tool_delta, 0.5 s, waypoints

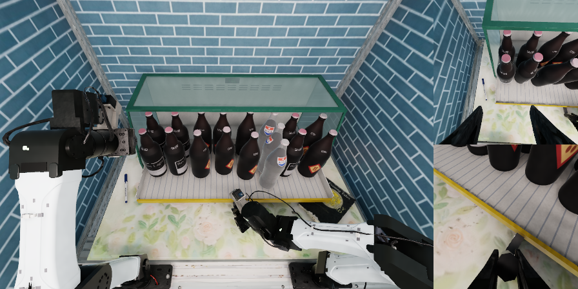R 88 721 276, -45 65 61, 79 -2 61, 23. L -263 397 347, -4 72 69, 100 0 6, 64. Camera 798, 1 76 65, 100 -1 0

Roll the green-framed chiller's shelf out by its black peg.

R462455454504499498477 L501499500500502500499
